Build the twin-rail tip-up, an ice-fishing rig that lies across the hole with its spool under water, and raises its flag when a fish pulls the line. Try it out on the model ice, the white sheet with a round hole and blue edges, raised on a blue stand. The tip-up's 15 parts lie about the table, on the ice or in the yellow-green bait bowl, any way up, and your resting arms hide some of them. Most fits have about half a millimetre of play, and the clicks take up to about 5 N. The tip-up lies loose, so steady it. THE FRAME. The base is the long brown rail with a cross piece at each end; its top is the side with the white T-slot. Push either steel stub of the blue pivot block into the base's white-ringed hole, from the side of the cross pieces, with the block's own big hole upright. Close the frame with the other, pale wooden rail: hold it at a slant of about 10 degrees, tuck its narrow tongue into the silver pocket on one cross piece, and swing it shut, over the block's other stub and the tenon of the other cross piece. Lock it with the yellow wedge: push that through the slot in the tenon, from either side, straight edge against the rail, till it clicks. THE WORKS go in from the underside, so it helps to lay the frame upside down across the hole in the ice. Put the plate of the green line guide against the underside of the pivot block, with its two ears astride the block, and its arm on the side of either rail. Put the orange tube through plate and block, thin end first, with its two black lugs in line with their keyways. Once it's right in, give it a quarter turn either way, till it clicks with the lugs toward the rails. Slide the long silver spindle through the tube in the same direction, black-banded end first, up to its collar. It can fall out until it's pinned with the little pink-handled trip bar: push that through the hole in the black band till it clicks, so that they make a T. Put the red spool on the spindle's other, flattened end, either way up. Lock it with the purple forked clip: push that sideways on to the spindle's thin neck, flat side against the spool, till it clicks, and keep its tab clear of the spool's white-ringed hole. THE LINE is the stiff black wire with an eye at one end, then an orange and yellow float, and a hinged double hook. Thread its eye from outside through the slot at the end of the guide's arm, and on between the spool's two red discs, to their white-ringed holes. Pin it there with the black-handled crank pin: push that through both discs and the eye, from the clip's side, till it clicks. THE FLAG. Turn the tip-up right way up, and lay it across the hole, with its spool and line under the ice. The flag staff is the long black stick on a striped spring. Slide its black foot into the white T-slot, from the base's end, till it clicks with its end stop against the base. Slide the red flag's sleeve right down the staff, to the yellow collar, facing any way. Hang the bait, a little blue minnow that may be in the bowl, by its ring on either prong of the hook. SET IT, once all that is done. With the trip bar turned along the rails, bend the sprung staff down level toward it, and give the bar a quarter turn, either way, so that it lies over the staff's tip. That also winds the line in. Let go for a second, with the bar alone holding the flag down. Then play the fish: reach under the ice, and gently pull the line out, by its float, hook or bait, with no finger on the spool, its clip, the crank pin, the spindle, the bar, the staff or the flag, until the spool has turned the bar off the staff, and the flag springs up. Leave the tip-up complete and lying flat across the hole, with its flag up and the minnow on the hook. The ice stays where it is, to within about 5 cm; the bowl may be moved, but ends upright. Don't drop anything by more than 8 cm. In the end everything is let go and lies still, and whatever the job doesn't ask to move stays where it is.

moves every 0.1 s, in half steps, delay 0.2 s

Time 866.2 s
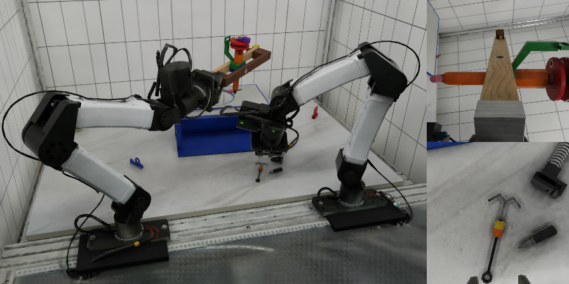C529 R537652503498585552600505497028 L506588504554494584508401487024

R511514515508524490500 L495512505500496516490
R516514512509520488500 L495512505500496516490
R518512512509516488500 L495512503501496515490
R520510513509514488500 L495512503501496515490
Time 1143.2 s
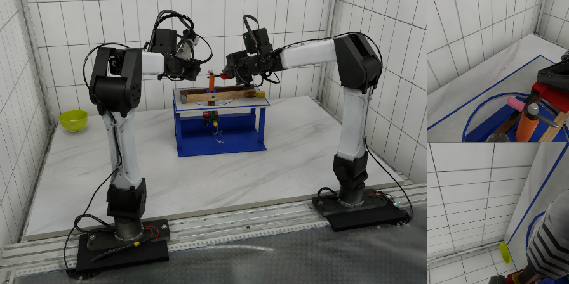C529 R508604567443538573523593470000 L487600556551534579584499446000

R515442481505500503500 L494496480
R517440479507500506500 L496496483
R520432476508500508500 L495496485
R520432474508500508500 L495496485
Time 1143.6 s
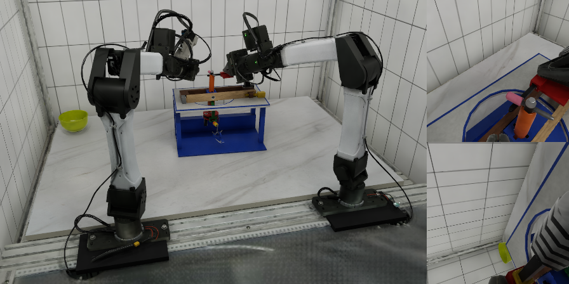C529 R509603566443540572525592468000 L487599555551535579584499446000

R520436476508500508500 L495496485
R518442475508500508500 L495496485
R515448477509500506500 L495496485
R515452477509500506500 L495496485
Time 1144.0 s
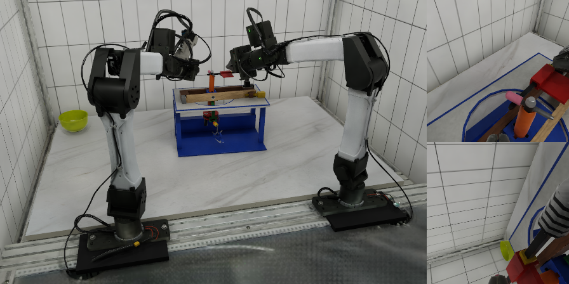C529 R511599563443540572524592469000 L487599555551535579584499446000

R514456476507500506500 L495496485
R512458476507500506500 L495496485
R507460479507498506500 L497494487
R504462482509498506500 L497492493
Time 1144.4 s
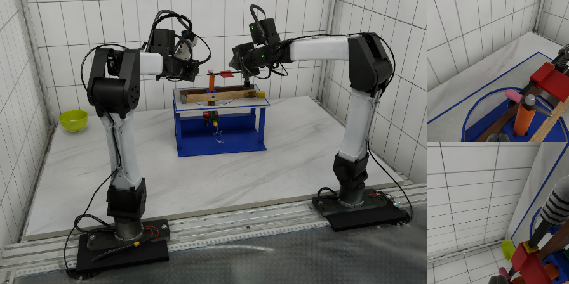C529 R513597562444539573524592469000 L487600555551535579584499446000

R504464484507498506500 L498496498
R503466486509498506500
R503462486508498508500
R501462486508498508500
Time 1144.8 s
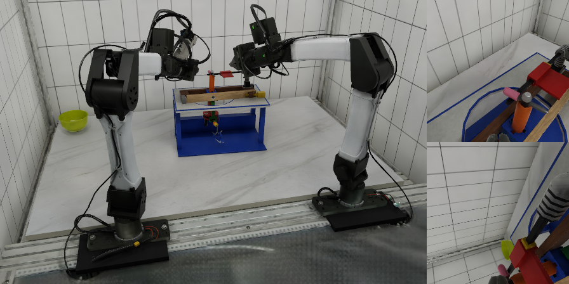C529 R513597561444540573524592468000 L486599553551534579584499446000

R501458488508498508500
R501456488510498508500
R501456488510498508500
R501456488510498508500
R501456488510498508500
R501456488510498508500
R500460490508498508500
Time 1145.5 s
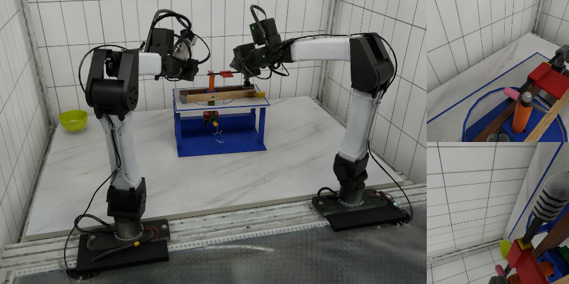C529 R513598561444540573525592468000 L486599553551534579584499446000

R499472494507500506500
R498486500
R498494502
R497496503
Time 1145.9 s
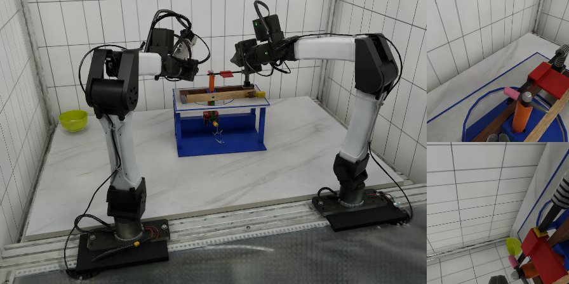C529 R514593559443536574522593471000 L486599553551534579584499446000

R497496503
R498496502
R498496502
R498496502
R498496502
R498496502
R498496502
R498498502
hold
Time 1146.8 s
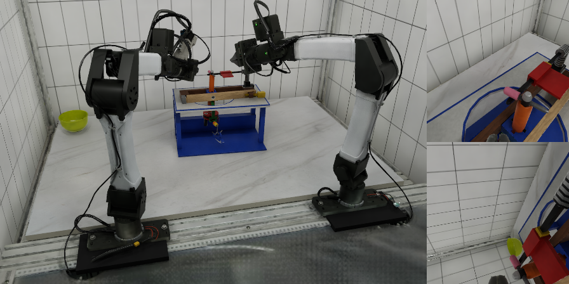C529 R514593560443536574522593472000 L486599553551534579584499446000

hold
hold
hold
hold
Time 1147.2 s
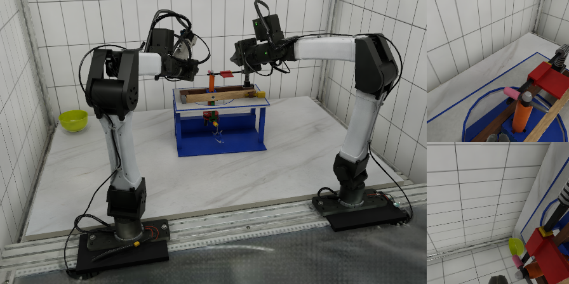C529 R514592560443535574521594472000 L486599553551534579584499446000

R495504493503496495514
R489506485509494488506
R483508474517490479500
R481508467524488475500
R482506461531486470506
R483500459536486467506
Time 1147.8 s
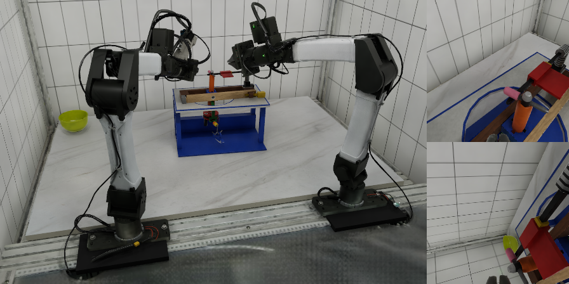C529 R511594557442536573528593476003 L486599553551534579584499446000

R483494457540486466506 L501506504493498505500
R485492458541486464500 L502510509486496507500
R487494458543486465500 L501514513477494511500
R489496459543486463500 L504516517472492516500
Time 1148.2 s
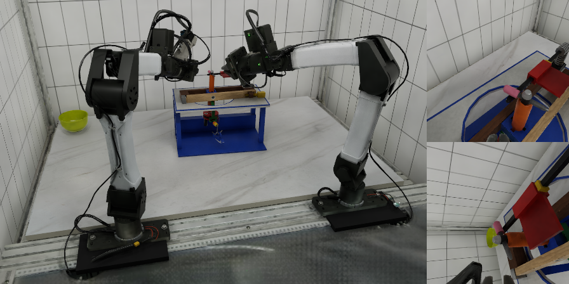C529 R506598547440534572546589496010 L486600553550537578584498446000

R491498457543486463506 L501536515463490520500
R494498456543488463506 L501554506455492525500
R496498456543488463506 L499562494451492526500
R496496456543488465500 L495562487451492528500
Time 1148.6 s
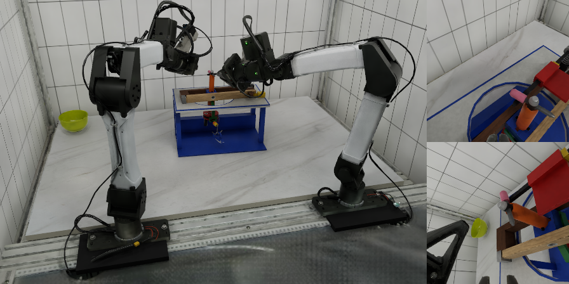C529 R503600539439532573561578517015 L486598555545549575586498449000

R497500458543488465505 L499568479455498529500
R499502459543490465500 L501570476461506528500
R502518466543492463505 L502582480470510522500
R500530473542494460500 L505586487480510516500
